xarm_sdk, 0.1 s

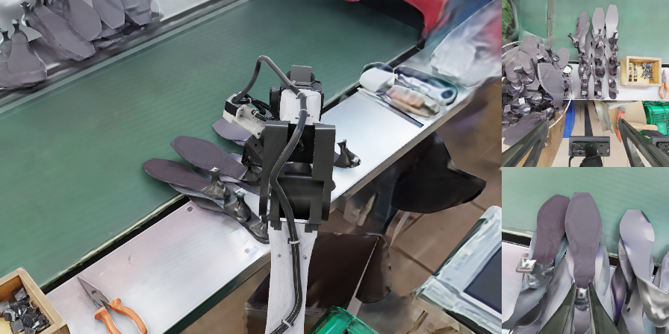R 414 -578 83, 57 14 -81, 21 -98 -1, 14. L 273 272 339, 49 -1 -87, 1 -100 2, 92. Camera -192 16 878, 51 -51 -69, -69 -72 1
right.set_servo_cartesian([413.7, -578.2, 82.7, -179.0, -36.1, 11.6])
right.set_gripper_position(133)
left.set_servo_cartesian([273.4, 271.5, 339.3, 178.9, -29.3, 1.0])
left.set_gripper_position(850)

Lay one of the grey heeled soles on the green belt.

right.set_servo_cartesian([416.8, -572.9, 136.7, -185.2, -38.6, 15.6])
right.set_gripper_position(0)
